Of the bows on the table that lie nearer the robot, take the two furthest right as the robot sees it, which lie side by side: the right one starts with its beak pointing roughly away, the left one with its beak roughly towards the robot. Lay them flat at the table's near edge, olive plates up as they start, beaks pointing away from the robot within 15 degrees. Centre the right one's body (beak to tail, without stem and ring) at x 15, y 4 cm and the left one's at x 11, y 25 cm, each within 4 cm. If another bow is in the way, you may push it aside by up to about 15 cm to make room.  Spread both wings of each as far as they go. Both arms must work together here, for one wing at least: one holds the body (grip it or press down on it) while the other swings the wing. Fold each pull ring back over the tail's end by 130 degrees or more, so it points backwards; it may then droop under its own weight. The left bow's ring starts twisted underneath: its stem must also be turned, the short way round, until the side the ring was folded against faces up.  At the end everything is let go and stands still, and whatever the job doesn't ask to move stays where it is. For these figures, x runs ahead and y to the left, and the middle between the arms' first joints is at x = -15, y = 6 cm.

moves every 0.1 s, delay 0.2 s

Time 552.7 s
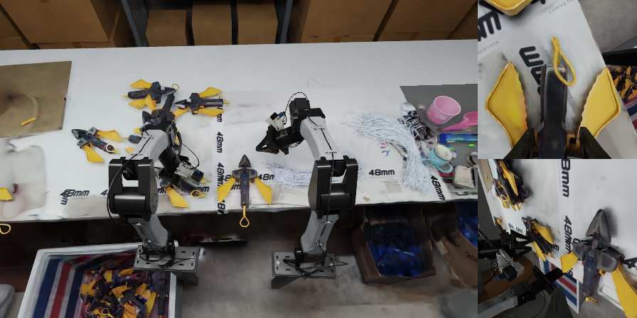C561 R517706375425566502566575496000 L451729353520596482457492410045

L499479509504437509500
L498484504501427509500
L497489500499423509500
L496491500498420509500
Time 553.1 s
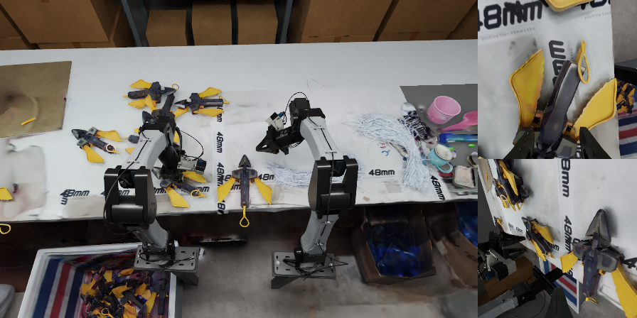C561 R517706375425566502566575496000 L452724356518598494495495400045

L495492500498419508500
L494493500498418507500
L494497501498417505500
L494499501498417503500
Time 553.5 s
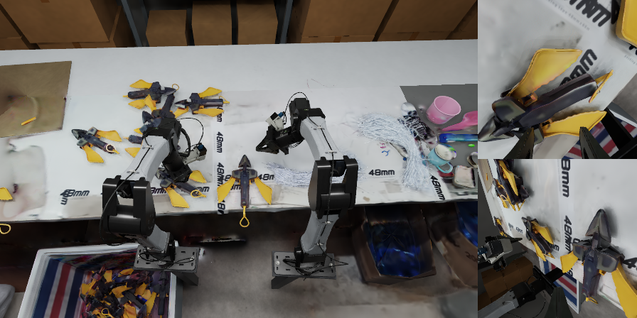C561 R517706375425566502566575496000 L452723356510600501564495424045

L494502501498417502500
L494504501498417502500
L495506501497418502500
L496509500496418502500
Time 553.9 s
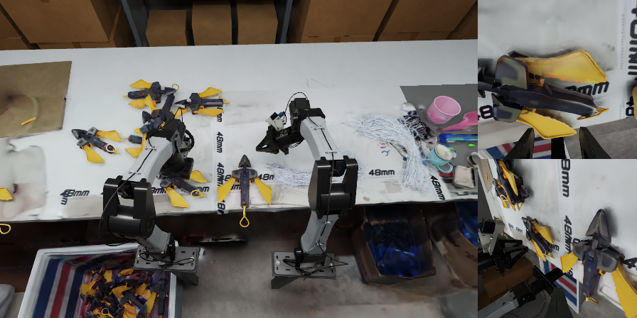C561 R517706375425566502566575496000 L452723356504600502600496492045

L496510500496418501500
L495509501496418502500
L495506500497441502500
L495502501499463502500
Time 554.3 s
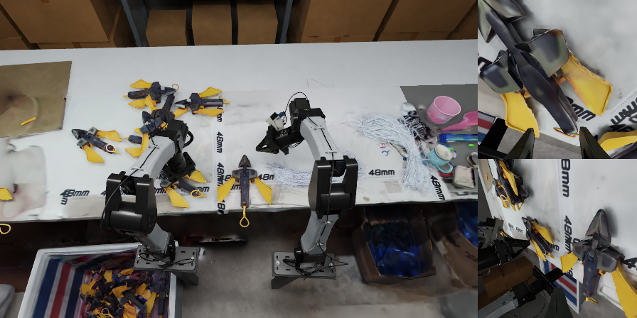C561 R517706375425566502566575496000 L452726356502600499576499565045

L495499502501481502500
L495499502501490502500
L495499502501494502500
L495499501501497502500
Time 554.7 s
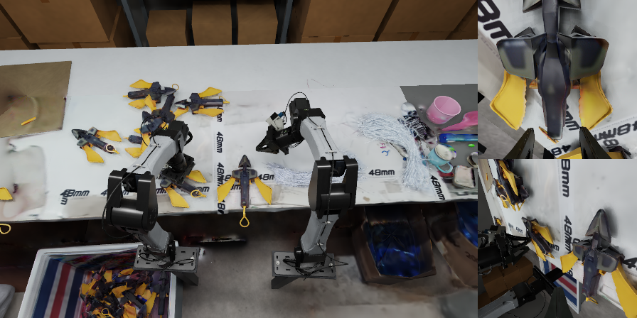C561 R517706375425566502566575496000 L452728356502600497546501589045

L496499501
L497499501
L497499500
L498499500
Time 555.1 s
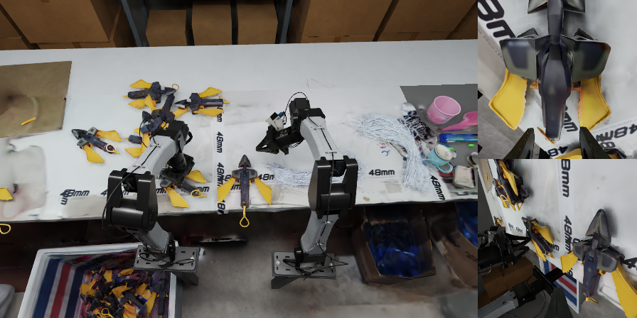C561 R517706375425566502566575496000 L452728356501600498543502590045

hold
hold
hold
L498505498500503500500
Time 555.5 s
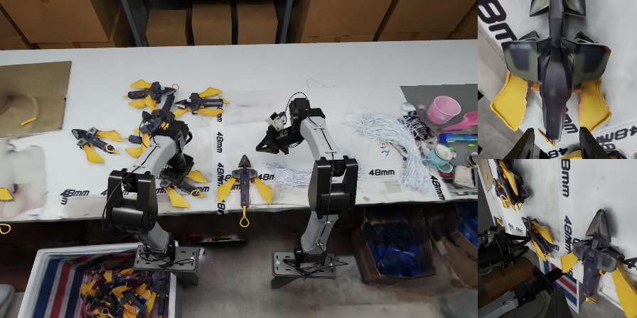C561 R517706375425566502566575496000 L451728356500600498543502590045

L495512496500505500500
L496516496500505500500
L497516498500503500500
L498516500
L498517500
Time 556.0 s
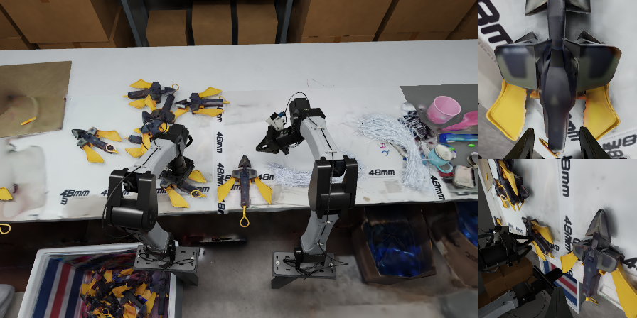C561 R517706375425566502566575496000 L451732355500600499546501589045

L498517498
L498513497497500500500
L498511497497500500500
L498511499
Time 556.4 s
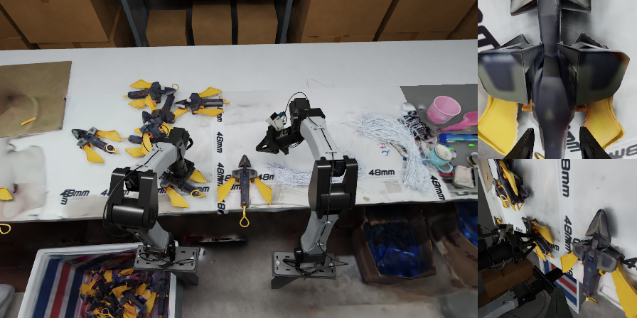C561 R517706375425566502566575496000 L451736356501600500546499589045

L498513498
L498514497
L498514497
L498511498
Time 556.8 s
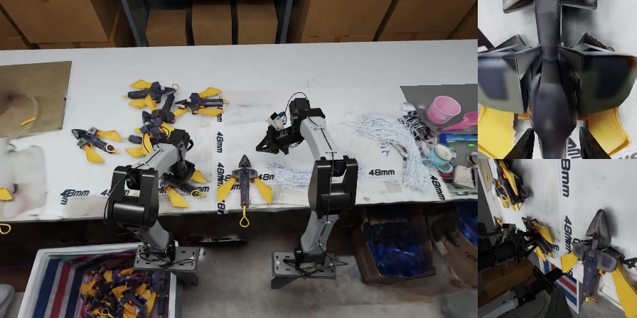C561 R517706375425566502566575496000 L451738356501600501546499589045

L498508498
L498506498
L498505498
L498505498
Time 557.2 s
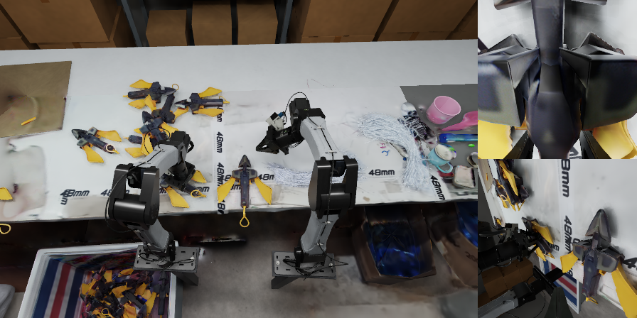C561 R517706375425566502566575496000 L451740356501600500546500589045

L498504498
L498502499
hold
hold
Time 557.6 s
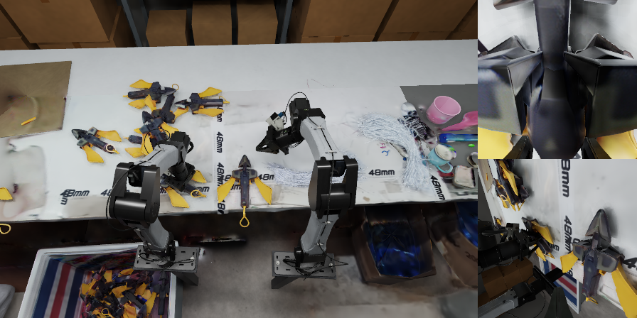C561 R517706375425566502566575496000 L450741356500600498546501589045

L501500500500501500460
L501500500500500500460
L501500500500500500466
L501500500500500500466
